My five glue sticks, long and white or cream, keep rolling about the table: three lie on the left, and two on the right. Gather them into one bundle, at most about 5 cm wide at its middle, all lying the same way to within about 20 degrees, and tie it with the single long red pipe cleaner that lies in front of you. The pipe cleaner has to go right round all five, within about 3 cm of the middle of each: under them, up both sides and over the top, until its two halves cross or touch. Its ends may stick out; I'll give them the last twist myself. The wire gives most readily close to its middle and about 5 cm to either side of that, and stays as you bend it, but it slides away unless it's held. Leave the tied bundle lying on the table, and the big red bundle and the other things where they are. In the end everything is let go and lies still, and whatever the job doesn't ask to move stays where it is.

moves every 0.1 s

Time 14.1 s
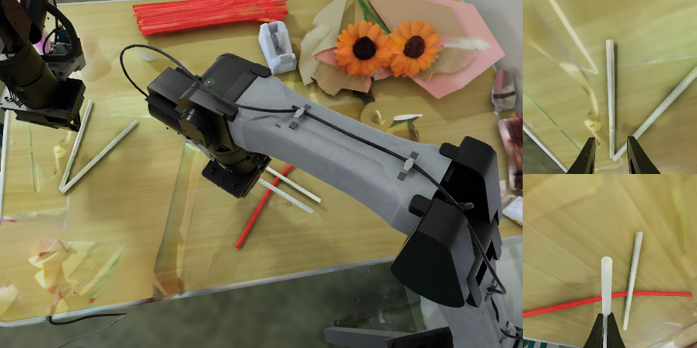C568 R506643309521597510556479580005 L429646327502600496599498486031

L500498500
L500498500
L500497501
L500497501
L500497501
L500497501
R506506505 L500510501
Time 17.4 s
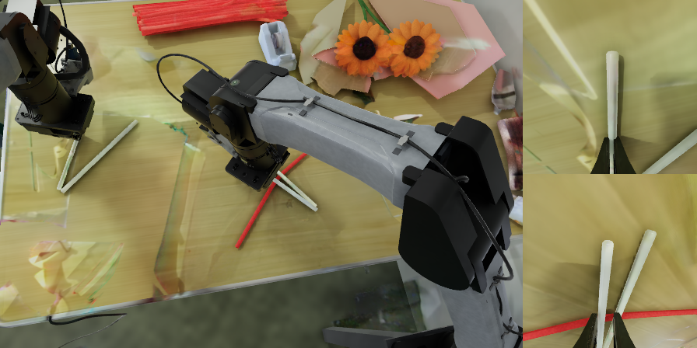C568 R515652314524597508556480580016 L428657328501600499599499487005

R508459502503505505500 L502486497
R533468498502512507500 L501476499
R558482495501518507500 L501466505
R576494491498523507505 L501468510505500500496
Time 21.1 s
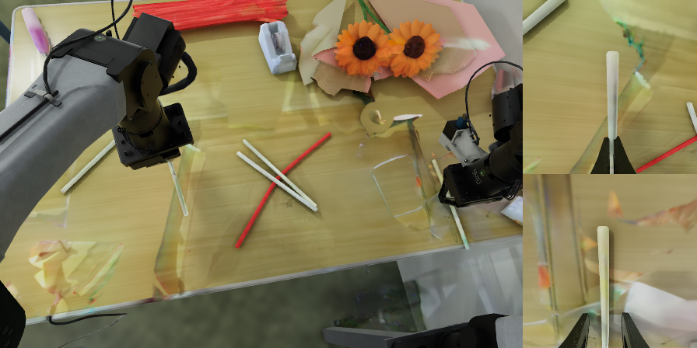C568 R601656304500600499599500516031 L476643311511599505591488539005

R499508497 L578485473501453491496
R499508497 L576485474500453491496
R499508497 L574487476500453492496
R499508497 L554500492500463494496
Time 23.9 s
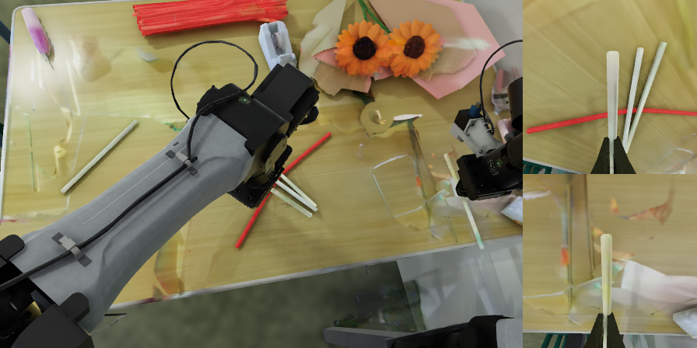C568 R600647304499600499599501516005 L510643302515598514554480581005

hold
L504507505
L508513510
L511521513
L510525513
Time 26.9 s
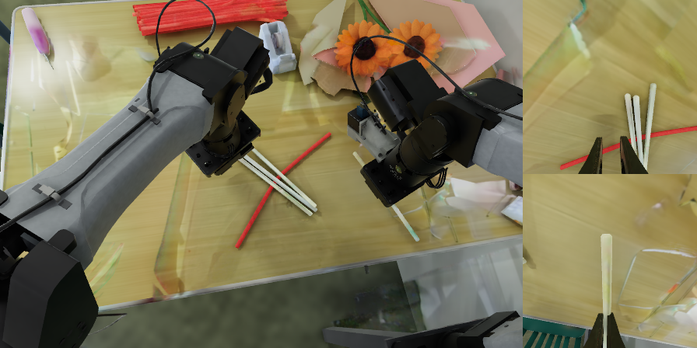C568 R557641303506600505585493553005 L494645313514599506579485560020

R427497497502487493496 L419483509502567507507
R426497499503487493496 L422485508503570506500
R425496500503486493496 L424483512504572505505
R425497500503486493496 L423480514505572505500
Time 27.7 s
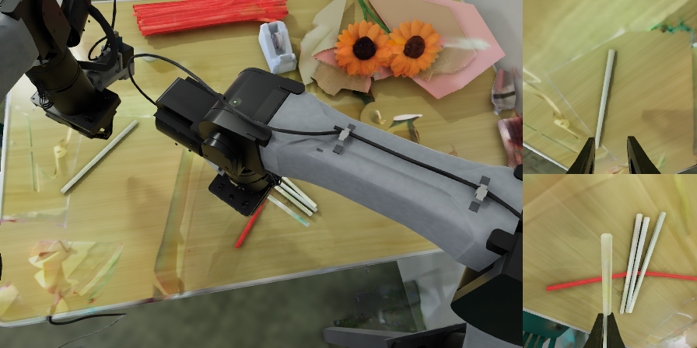C568 R507637301512598513559482579005 L443640323503600499587497451031

R501525511501498496496 L489524498499520503500
R506518508500499495496 L497518492496512502500
R507515503499499495496 L498509493497507502500
R505514501499499496496 L499506495499505502500
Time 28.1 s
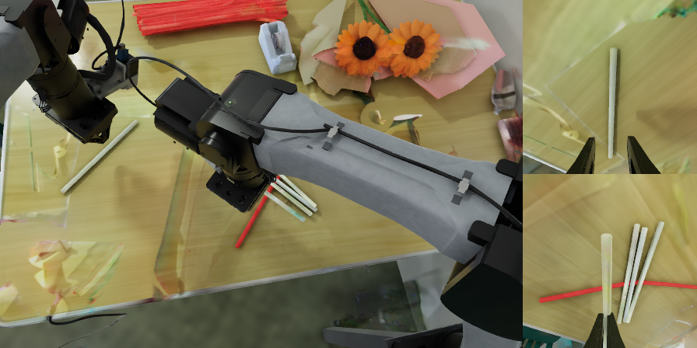C568 R507639303513598514558481579005 L442644323502600498581497442031

R505513501499499496496 L498506495499504501500
R505513501499499496496 L498506495498503501500
R505512501499499497496 L499502496
R504509501
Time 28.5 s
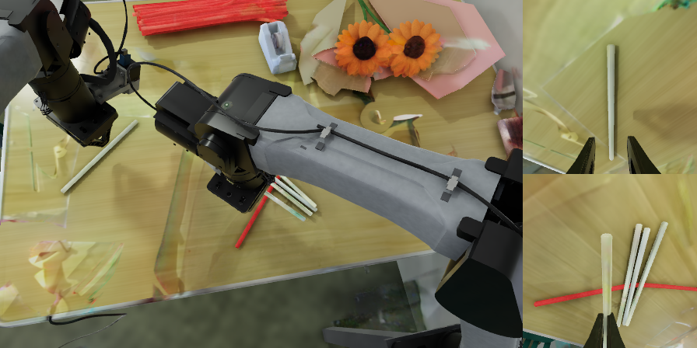C568 R507642304515598514557480580005 L442645322501600497580497440031

R503505500
R502502499
hold
hold
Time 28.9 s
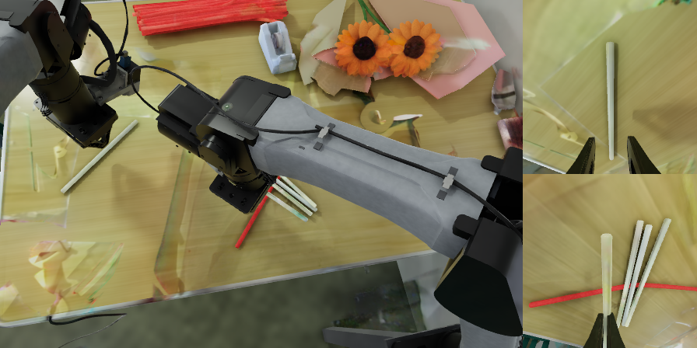C568 R508643304516598513557480580005 L442646322501600496579497439031

hold
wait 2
R503506505 L500511500
R507512510 L499523499
R513517514 L499527498
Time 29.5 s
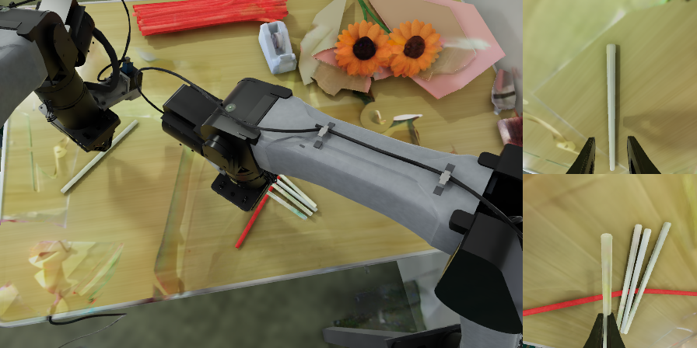C568 R509646306515598514557480580005 L442650322501600496579497439031

R515519515 L499525498
R511517510 L499522499
R507515506 L499523499
R504514502 L499518499
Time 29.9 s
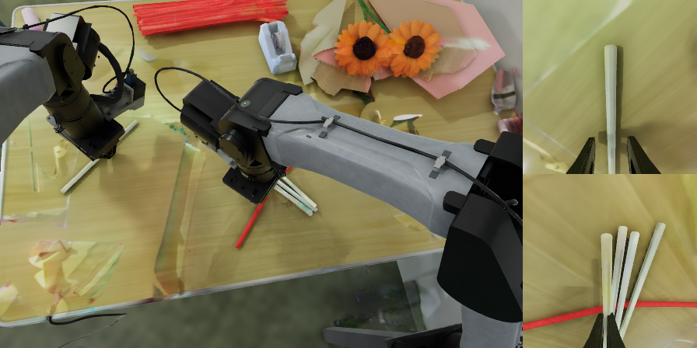C568 R512651309514598514557480580005 L442656322501600498579498439031

R503515502 L499512499
R503511501 L500509499
R503507500 L500508500
R502503500 L499508499
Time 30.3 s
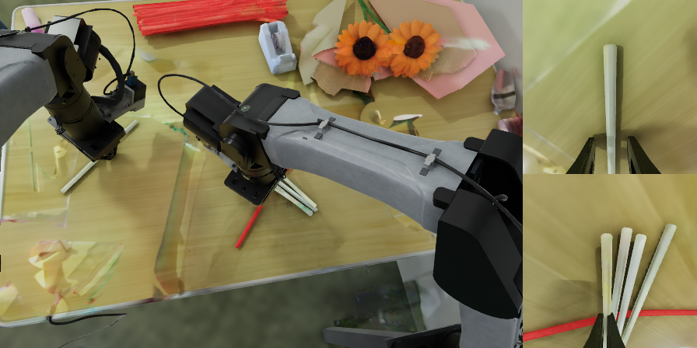C568 R513654310515598514557480580005 L442657322501600497579498439031

R501502500 L499508500
R501501500500500499514 L500508500
R501501500500500499511 L500508499
R500501500500500499507 L500508499
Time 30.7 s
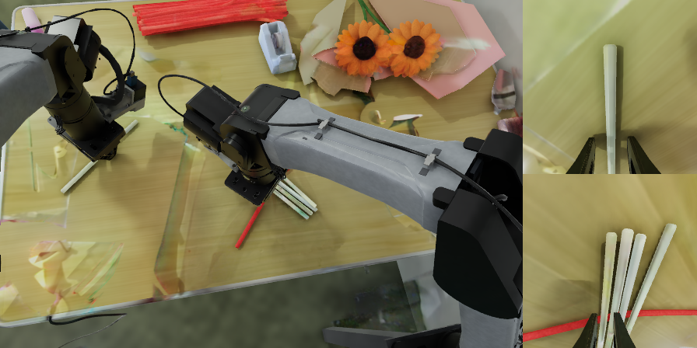C568 R513654310515598514556480580016 L442657322501600497579498439031

R500501500 L500507499
L500508499
L500508499
L500507499499499500469
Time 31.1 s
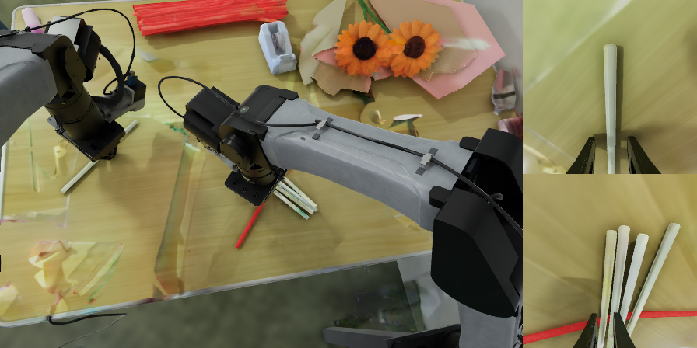C568 R513654310516598514556480580016 L441657322501600498579498439020

R499499501 L500508499499499500469
R498499501 L500508497498499500491
R499499501 L500508496498499500495
R498499501 L500507497498499500495
R498498501 L500507496498499500495
R497487500 L500507496
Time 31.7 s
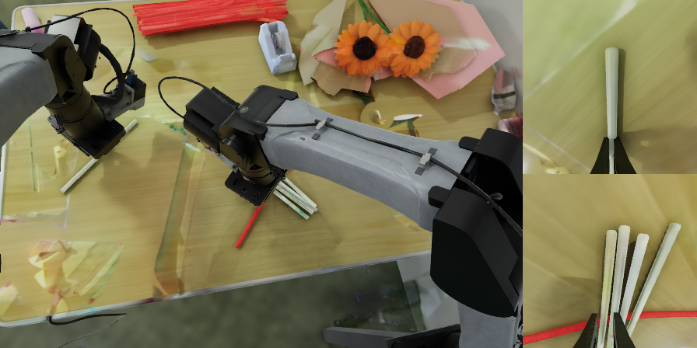C568 R513654310517598513556480580016 L441657322500600499579499439006

R497475500 L500507496
R501467499501501506500 L500497496
R505464499502502511500 L499486496
R528467497501506528495 L500476497
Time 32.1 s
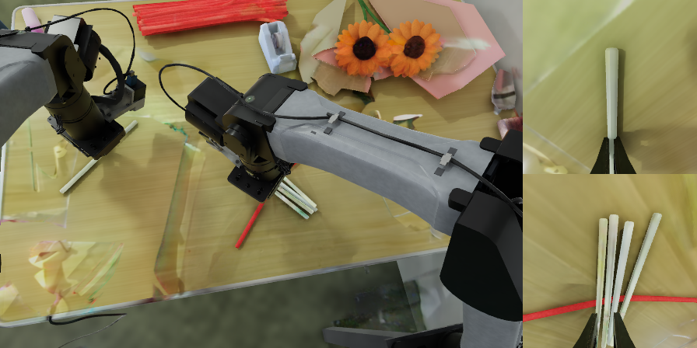C568 R515648310512598514558481579015 L441656321500600496579497439006

R548471495501508542495 L500466501
R566477490497509550495 L501469509504499500495
R566483483496506554500 L500475511505499500495
R559489477495502557500 L500481508504499500495
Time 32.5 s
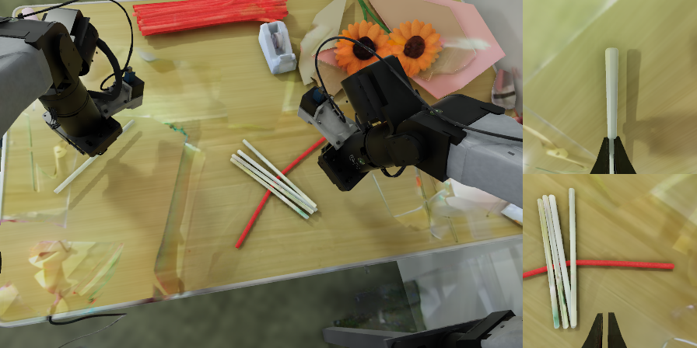C568 R541642314467592523575511565007 L441653320500600494579496439006

R552490474496499559500 L500482508504499500495
R536486476498496554494 L500483508504499500495
R522481478502494550494 L500484507504499500495
R501478484506492536500 L501487506504499500495
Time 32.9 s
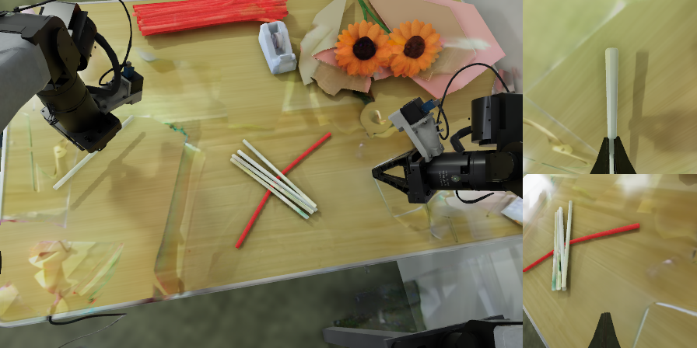C568 R560642311431568524567548557000 L441651321500600495579497439006

R491482487506492524500 L500490503
R486486489505492514500 L500491503
R489491491503494510500 L500491502
R492494491501496507500 L500492502
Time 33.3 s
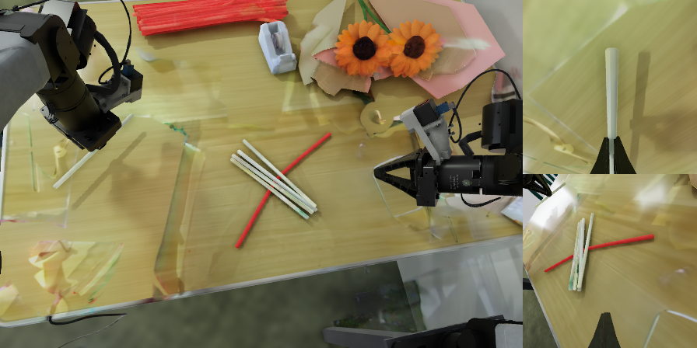C568 R558639309422558523558553562000 L441651322500600496580497440006

R493496492501497506500 L500493501
R495497493500498505500 L500493501
R497497496500499503500 L500494501
R499497499 L500496500
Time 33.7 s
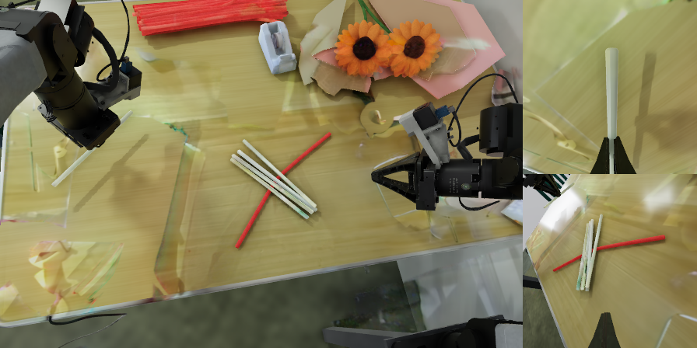C568 R556638308419555521554556563000 L441649322500600497580498440006

hold
hold
hold
L514499494499490498495
L527496489499480497495
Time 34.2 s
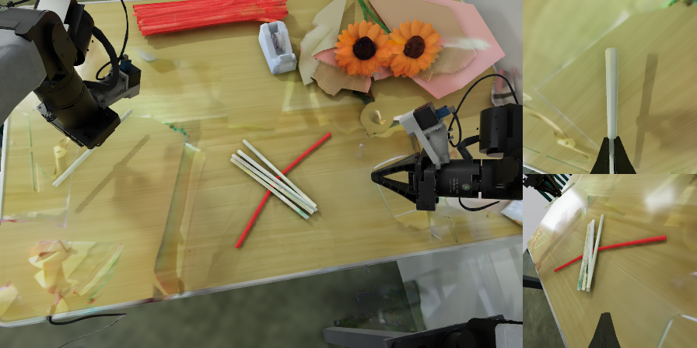C568 R556638307419554521554556563000 L442648322500600498582499443006

L548493481499466494495
L562493473498455492495
L570494469498447490495
L572495469498441489495
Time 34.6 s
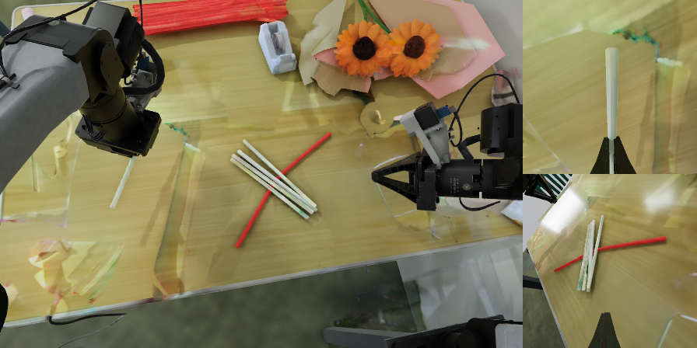C568 R556638308419554521554555564000 L462643314506600502597495478006

L570496468496438489495
L569496468495436489495
L567497469495435489495
L567497469495435489495
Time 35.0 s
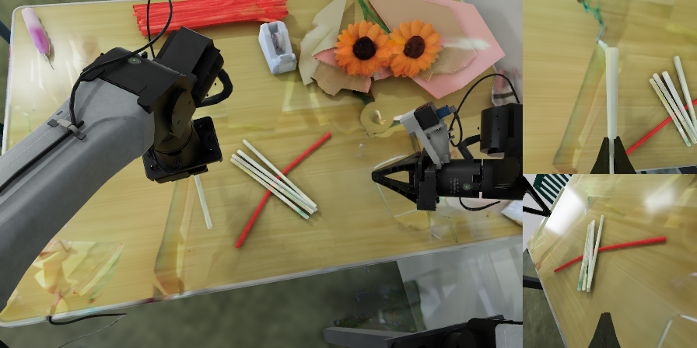C568 R556638308419554521554555564000 L487639305514599509593484534006

L562499471495436490495
L558502474495438490495
L538515488495454494495
L522525502496470498495
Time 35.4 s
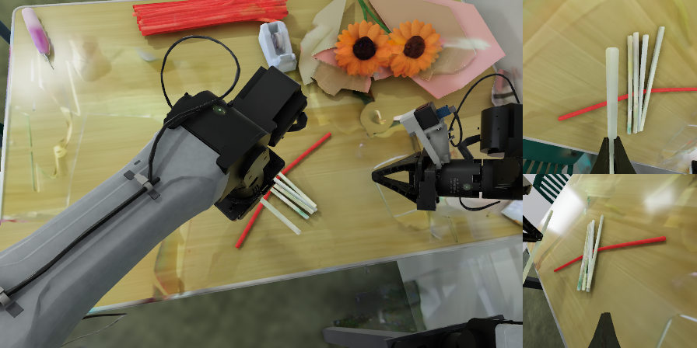C568 R556638308419554521554555564000 L507637296519597514563477574006

L508526508497483501495
L501526508497490503495
L499521504498495503495
L500517504499498502495
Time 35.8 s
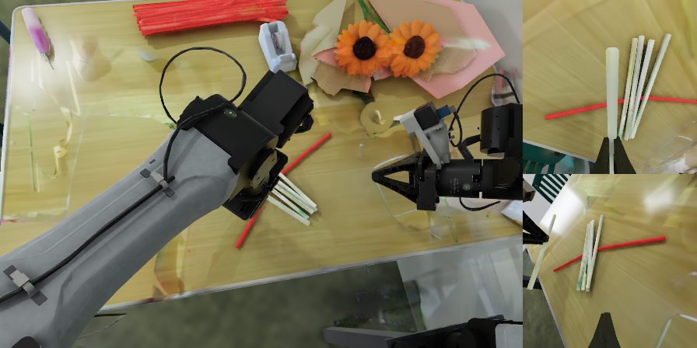C568 R556638308419555521554555564000 L508639298518597515555477581006

L499517503498499502495
L498517502498499503495
L498516501498499503495
L499511501
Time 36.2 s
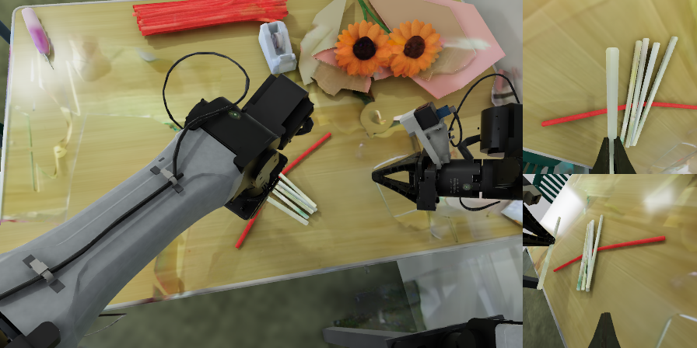C568 R556638308419555521554555564000 L508642298516598514554479581006

L499505501
hold
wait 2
L504507505
L507514510
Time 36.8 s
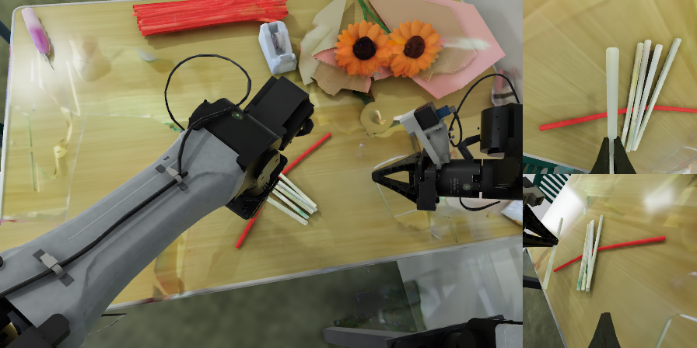C568 R556638308419555521554555564000 L509644299516598514554480581006

L510519513
L511518514
L509513512
L507509509
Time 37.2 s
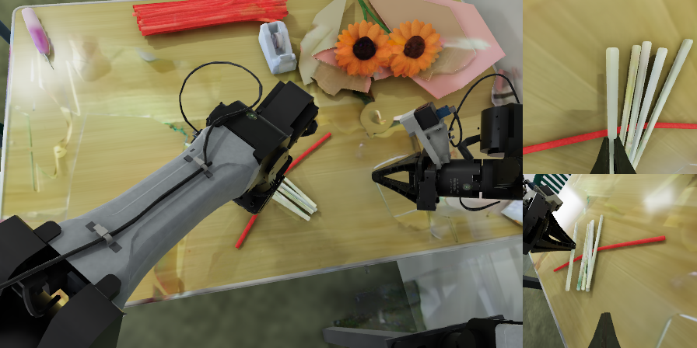C568 R556638308419555521554555564000 L511652302515598513555481582006

L505508506
L504508506
L503505504
L501502502
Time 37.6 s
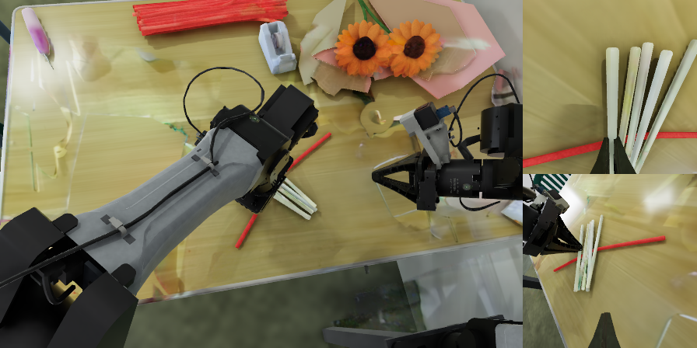C568 R556638308419555521554555564000 L512655304515598514555480581006

L501498502
L501498502
L501498502500500499514
L501498502500500499510
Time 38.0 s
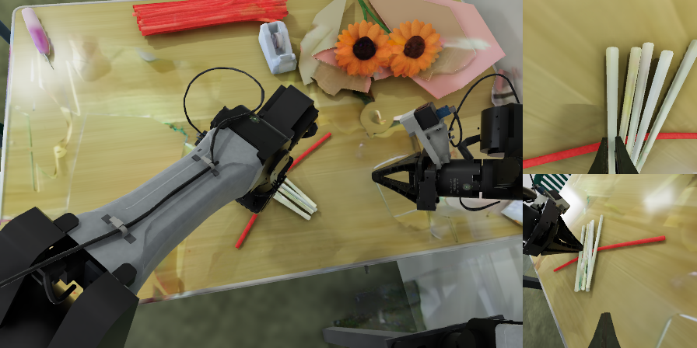C568 R556638308419555521554555564000 L512655304515598514554480581012

L501498502500500499506
L501498501
hold
hold
